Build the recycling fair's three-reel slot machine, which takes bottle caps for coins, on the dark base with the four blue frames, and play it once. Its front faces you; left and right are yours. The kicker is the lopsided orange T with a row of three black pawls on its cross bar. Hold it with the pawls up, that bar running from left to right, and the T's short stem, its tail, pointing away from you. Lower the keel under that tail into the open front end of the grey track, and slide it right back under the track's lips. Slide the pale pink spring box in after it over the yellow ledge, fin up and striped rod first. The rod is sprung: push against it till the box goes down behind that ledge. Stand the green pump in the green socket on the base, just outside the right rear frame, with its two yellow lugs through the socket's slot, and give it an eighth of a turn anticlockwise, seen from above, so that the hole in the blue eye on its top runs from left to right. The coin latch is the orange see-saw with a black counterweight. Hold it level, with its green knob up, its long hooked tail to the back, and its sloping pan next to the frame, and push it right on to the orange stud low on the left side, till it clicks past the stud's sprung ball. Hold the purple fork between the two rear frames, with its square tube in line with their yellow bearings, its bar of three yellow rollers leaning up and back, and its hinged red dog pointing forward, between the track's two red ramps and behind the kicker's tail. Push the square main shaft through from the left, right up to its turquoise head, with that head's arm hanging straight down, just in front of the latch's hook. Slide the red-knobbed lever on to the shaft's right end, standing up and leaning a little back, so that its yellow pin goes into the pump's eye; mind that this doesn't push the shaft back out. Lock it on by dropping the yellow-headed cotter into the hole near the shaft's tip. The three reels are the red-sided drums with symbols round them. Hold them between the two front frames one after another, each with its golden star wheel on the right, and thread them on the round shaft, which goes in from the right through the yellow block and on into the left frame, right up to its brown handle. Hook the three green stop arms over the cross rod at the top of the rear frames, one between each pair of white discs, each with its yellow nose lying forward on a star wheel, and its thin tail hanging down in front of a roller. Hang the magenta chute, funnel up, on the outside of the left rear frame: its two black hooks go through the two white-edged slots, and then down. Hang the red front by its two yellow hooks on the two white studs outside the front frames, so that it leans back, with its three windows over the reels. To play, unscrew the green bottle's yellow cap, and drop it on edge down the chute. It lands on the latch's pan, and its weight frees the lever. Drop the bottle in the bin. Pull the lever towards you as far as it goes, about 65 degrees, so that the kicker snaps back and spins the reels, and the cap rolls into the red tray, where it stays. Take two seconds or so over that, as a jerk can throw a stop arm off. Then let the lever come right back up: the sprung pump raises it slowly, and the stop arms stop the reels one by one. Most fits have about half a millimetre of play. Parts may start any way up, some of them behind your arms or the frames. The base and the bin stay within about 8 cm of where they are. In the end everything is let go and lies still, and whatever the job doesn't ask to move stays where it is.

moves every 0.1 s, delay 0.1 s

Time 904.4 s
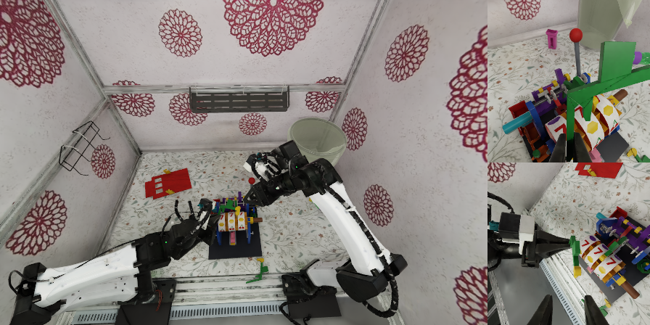C549 R505634324427568507554550568030 L480664325553543573582494444006

L517476498508504493496
L516475498508504492496
L516475497507504492496
L517475496507503492496
L516476497507503492496
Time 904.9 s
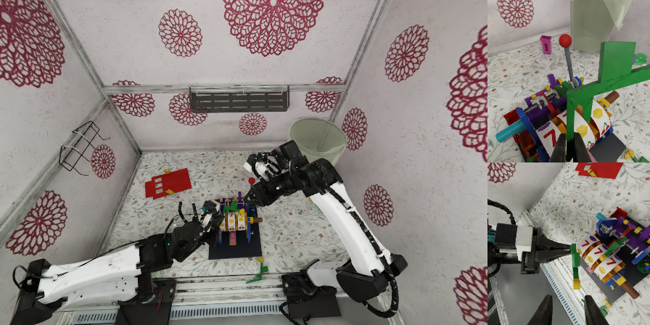C549 R505634324427568507554550568030 L483663324555540573581496441006

L514476498506503492496
L511475500505502491496
L510476500505502492496
L509477500504502492496
L509477500504501492496
